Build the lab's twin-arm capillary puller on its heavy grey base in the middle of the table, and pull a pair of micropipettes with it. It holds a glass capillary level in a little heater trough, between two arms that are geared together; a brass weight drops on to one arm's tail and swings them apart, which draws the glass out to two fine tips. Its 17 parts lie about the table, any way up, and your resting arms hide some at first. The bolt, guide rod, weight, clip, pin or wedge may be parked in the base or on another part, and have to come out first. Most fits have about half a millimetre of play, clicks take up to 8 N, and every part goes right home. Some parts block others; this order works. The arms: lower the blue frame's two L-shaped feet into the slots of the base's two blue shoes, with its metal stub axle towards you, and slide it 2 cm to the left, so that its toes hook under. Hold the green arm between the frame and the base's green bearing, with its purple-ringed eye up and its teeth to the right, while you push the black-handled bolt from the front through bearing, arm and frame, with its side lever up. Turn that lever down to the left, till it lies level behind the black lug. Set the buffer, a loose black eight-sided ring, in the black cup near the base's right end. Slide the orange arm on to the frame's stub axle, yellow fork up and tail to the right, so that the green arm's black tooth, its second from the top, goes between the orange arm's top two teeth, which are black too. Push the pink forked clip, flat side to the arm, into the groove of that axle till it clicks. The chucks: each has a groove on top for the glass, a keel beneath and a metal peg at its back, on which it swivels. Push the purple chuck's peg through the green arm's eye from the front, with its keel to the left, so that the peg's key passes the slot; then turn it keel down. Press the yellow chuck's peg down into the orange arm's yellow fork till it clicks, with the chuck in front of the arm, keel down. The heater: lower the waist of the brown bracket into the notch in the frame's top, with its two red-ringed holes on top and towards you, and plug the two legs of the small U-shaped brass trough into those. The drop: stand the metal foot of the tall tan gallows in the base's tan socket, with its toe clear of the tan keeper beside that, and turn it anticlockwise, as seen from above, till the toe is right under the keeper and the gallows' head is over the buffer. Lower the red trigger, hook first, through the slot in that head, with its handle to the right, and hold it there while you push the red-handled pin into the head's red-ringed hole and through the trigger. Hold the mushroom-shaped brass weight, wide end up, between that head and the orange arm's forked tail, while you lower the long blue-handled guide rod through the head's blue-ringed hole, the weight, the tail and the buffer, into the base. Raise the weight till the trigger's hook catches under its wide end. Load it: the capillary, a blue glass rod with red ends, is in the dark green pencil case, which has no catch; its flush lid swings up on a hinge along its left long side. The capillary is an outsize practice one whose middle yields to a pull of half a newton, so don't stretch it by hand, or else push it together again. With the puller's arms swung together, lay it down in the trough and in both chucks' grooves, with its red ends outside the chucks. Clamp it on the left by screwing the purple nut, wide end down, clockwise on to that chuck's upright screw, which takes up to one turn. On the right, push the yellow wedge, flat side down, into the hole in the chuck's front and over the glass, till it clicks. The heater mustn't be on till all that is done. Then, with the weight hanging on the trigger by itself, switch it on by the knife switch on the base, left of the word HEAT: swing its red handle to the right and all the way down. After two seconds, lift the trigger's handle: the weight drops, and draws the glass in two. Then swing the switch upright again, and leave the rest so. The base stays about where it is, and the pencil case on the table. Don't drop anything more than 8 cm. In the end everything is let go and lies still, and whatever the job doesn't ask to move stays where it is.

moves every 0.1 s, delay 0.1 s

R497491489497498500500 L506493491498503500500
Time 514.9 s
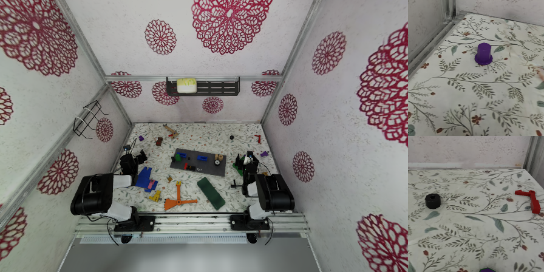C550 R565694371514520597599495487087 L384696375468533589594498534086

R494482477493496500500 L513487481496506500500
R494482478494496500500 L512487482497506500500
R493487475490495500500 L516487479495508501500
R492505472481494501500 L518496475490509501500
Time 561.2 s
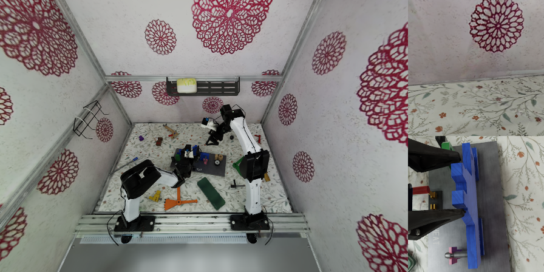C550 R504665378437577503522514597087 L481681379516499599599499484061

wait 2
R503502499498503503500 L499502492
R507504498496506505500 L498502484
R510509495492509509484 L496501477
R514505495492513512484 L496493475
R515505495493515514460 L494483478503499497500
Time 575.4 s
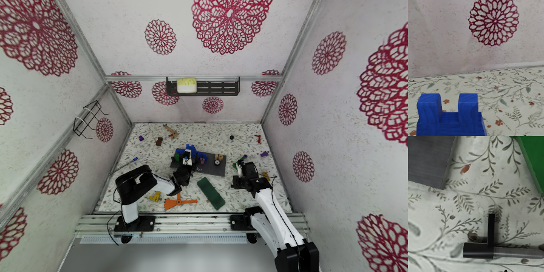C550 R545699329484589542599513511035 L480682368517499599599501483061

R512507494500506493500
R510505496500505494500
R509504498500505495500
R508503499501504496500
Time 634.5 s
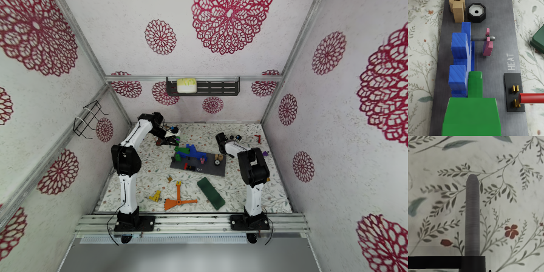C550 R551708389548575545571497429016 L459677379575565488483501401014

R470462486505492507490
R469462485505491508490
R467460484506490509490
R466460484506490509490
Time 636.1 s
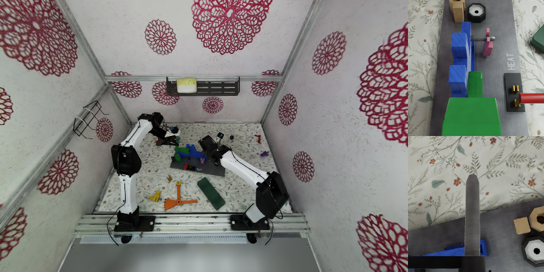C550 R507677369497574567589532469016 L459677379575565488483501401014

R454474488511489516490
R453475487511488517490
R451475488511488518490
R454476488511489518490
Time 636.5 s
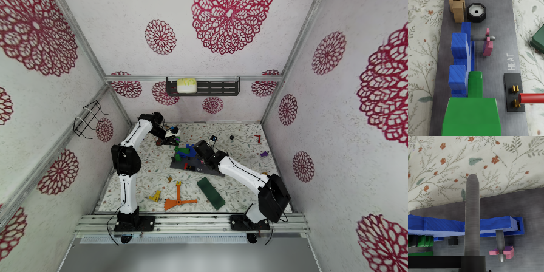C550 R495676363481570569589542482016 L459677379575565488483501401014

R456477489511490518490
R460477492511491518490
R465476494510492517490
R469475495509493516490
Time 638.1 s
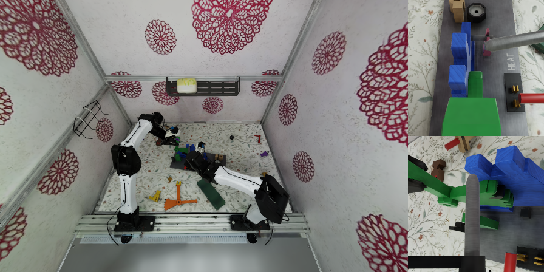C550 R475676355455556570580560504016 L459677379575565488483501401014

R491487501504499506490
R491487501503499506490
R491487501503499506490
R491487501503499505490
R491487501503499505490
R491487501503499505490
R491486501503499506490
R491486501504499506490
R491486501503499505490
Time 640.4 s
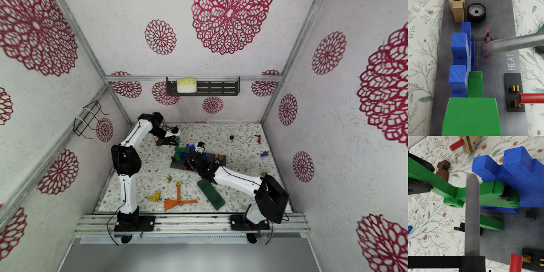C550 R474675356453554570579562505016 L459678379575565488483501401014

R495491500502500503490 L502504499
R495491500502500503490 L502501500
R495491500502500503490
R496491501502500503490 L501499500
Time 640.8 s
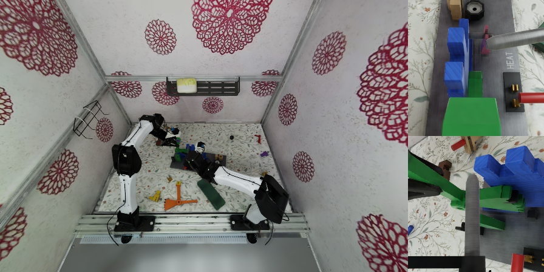C550 R474675355453554570579562505016 L460680379575565487483500402014

R496491501502500503490 L501499499
R497491501502500503490 L501500499
R497492501502500503490 L501500498
R497492501502500503490 L501498499501499499490
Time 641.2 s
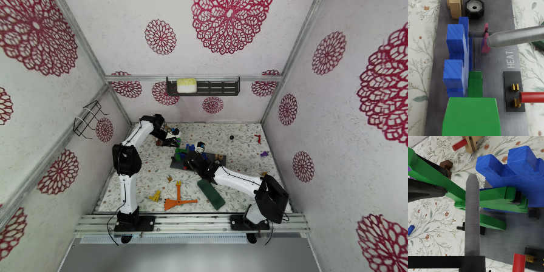C550 R473674355453554570578562505016 L460681379575565487483500402014

R497492501502500503490 L502497499
R498493501 L502496499
R498494501 L502495499
R498494501 L502494499502500498490
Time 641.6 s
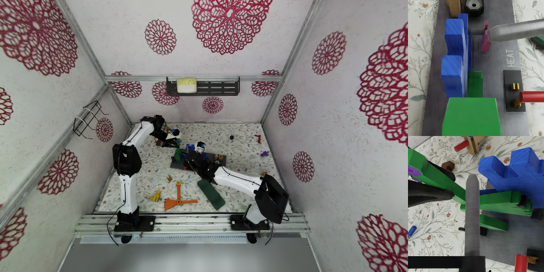C550 R473674355452553570578563506016 L460683379575565486483499401014

R498494500 L502493499503500498490
R498494500 L501492499503500498490
R498494500 L501492499
R498495500 L501491498
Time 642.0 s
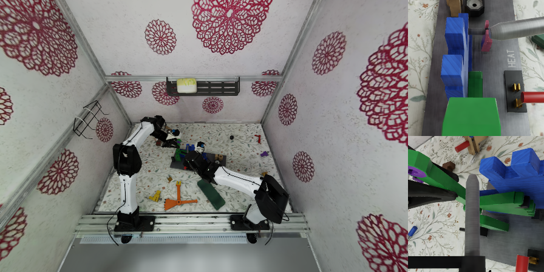C550 R473674356452553570578563506016 L460683379575564486483499401014

R498495501 L501491498
R498494500 L501491498
R499495500 L501491498
R498495500 L501491498
R499495501 L501490498
R499495501 L500490498
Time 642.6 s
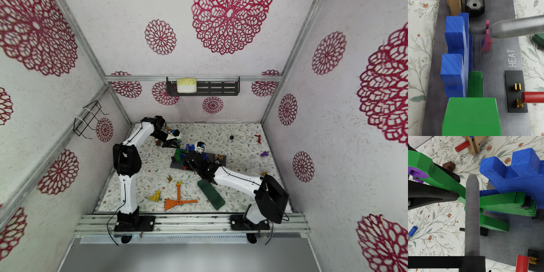C550 R473674356452553570578563506016 L460683379576564487483500401014

R498495500 L501491498
R498495500 L500492498
R499495500 L500492499
R498495500 L501492499
R499495500 L500492499
R498495500 L500492499
R499495500 L500492499
R498495500 L500492499
R499495500 L500492499
R499495500 L500492499
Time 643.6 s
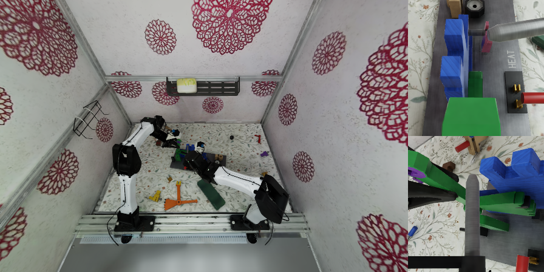C550 R473674356452553570578563506016 L460683379576564487483500401014

R498495500 L500494499
R499495500 L500498499
R499495500 L500500500
R498495500
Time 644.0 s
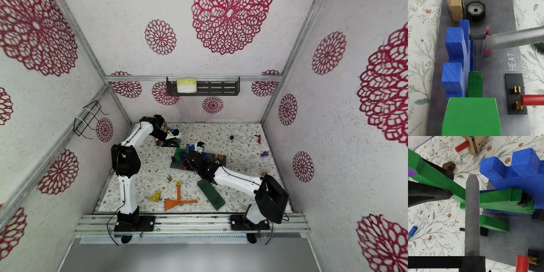C550 R473674356452552570577563506016 L460681379576564488483502401014

R498495500
R499495500
R499495500
R498495500
R498495500
R499495500
R499495501
R499495501
R498495500
R498495500
R499495500
R499495500
R499495500
R499495500
R498495500
R499495500
R499496500
R500496500
R500496500
R500497500
R500497500
R500497500
R500497500
R500497500
R500497500
R500497500
R500498500
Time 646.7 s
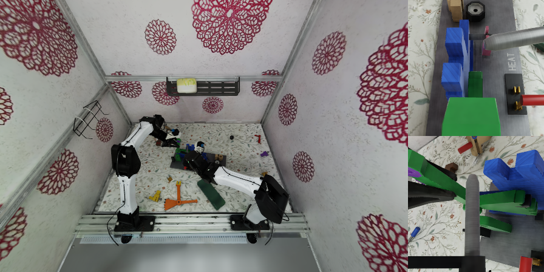C550 R472673356451551571577564507016 L460681379576564488483502401014

R500498500
R500498500
R500498500
R501498500 L500502500
R501498500 L500503500
L500504500499500501490
L500505500
L500506500
L499507500
L499508500
L499508500
L499509500
L499510500
L500510500
L499511500
L499511500
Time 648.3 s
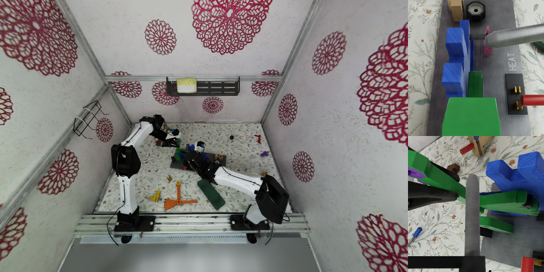C550 R472672356451551571576564507016 L460681379576564488483502401014

L499511500
L499510500
L499510500
L499510500
L499510499
L499510500
L499509500
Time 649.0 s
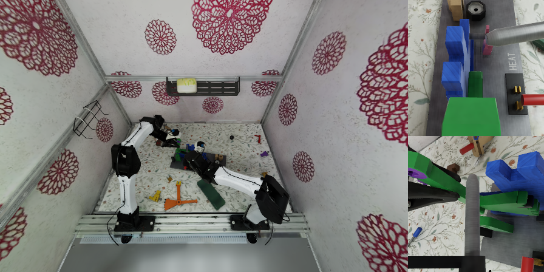C550 R473672356451551571576564507016 L460681379576564488483502401014

L499508500
L500507500
L500508500
L499507500
L499507500
L499507500
L499507500
L499507500
L499507500
L500507500
L500506500
L499506500
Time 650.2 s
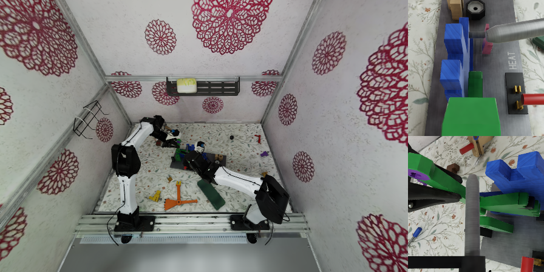C550 R473672356451551571576564507016 L460682379576564488483502401014

L499505500
L499505500
L500504500
L500504500
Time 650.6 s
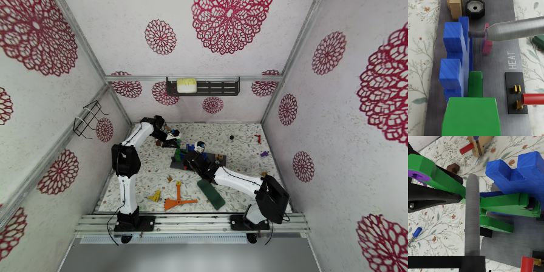C550 R473672356451551571576564507016 L460683379576564488483502401014

L500504500
L499507500
L499509500
L499509500
L499510499
L500510499
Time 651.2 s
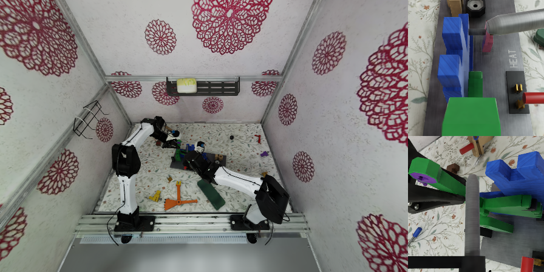C550 R473672356451551571576564507016 L460685379576564488483502401014

L500508499
L499508499
L499509499
L499508499
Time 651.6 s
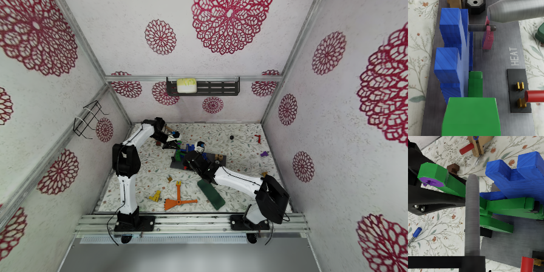C550 R473672356451551571576564507016 L460687379576564488483502402014

L500508499
L500508499
L500508499
L500505499
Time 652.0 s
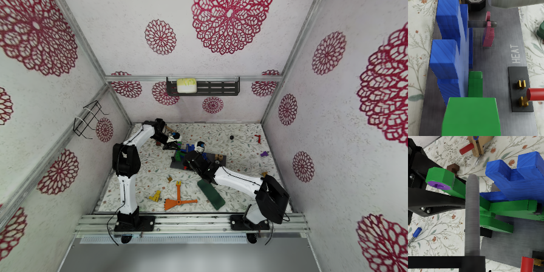C550 R473672356451551571576564507016 L460689379576564488483502402014

L499503499
L500502499
L500502499
L499502499
L500502499
L499502499
L499502499
L500502499
L500502499
L500502499
L499502499
L499502499
L500502499
L499502499
L500502499
L499502499
L499502499
L499502499
L499502499
L499502499
L500502499
L500502499
L499502499
L499502499
hold
L499501500
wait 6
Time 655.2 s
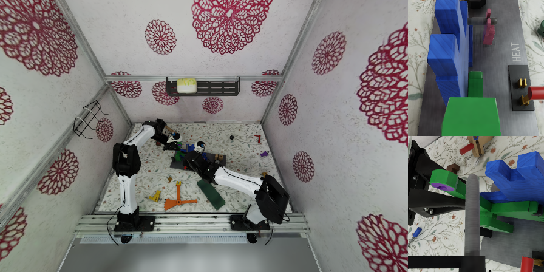C550 R473672356451551571576564507016 L460690379576564488483502401014

hold
hold
hold
L500497500
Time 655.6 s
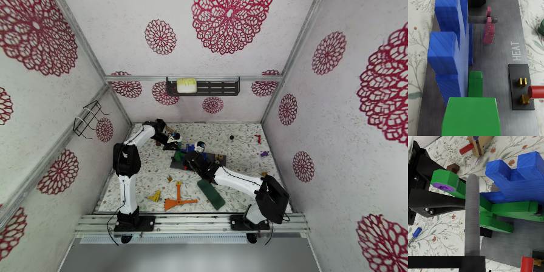C550 R473672356451551571576564507016 L460690379576564488483501401014

L501495500
L501495500
L501496500
L501499500
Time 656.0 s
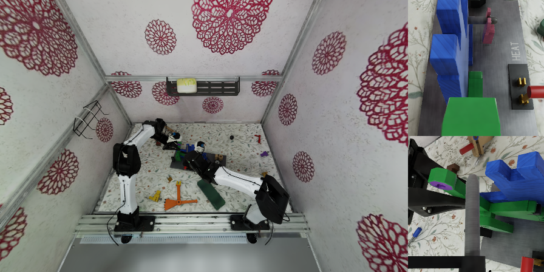C550 R473672356451551571576564507016 L460689379575565488483501401014

L501500500
L501501499
L501502499
L501502499
L501502499
L501502499
L501502499
L501502499
hold
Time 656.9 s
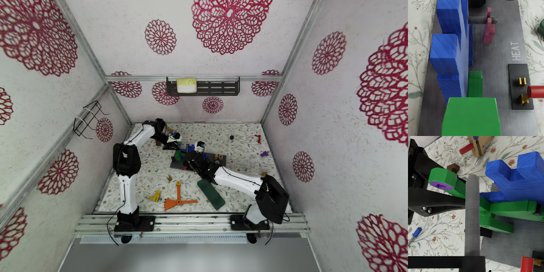C550 R473672356451551571576564507016 L460689379575565488483501401014

hold
hold
hold
L500498499
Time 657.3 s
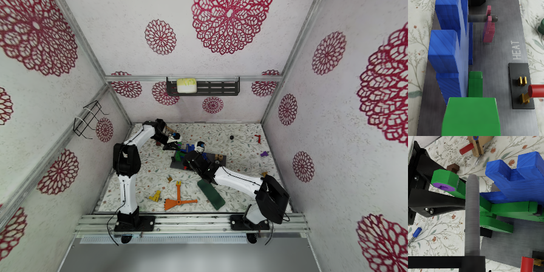C550 R473672356451551571576564507016 L460690379575565488483501401014

L501498499
L501498499
L500498499
L501498499
L501498499
L500497499
L500497499
L501497499
L501498499
L501497499
L500497499
L501497499
L501497499
L500497499
L501497499
L501497499
L500497499
L501495499
L502492499
L502492499
L502492499
L502493499
L501495499
L500496500
L500497500
L500497500
L500497500
L500497500
L500497500
L500497500
L500497500
L500497500
L500498500
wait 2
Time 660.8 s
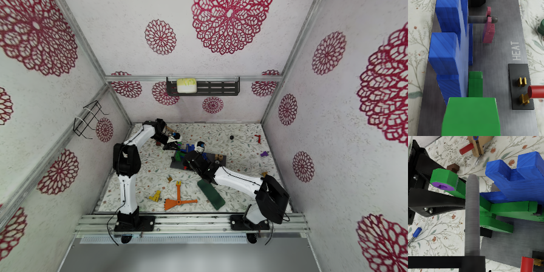C550 R473672356451551571577564507016 L460690379575565488483501401014

hold
R503503486498503499490
R507506472496506498490
R508506473496506498490
R501514475496507498490
R494523481496510497490
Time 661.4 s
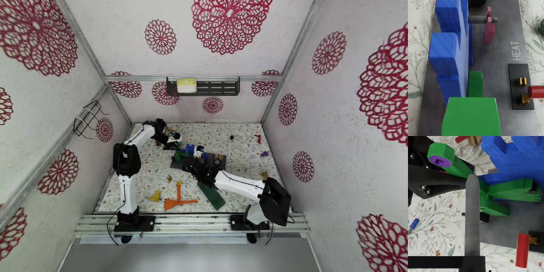C550 R472674348453553570577563504016 L460690379575565488483501401014

R489534480496512496490
R490532484496509495490
R487530493498509497490
R482525500500509499490
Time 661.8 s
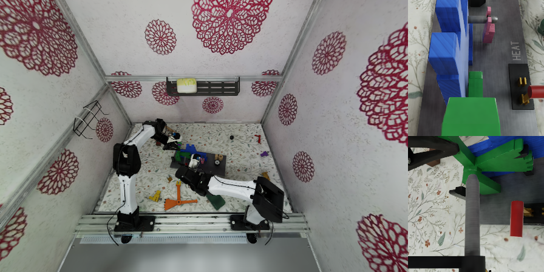C550 R468683341460558571580560496016 L460690379575565488483501401014

R473527502501509499490
R473519501502507501490
R471515503503506503490
R470514507503506503490
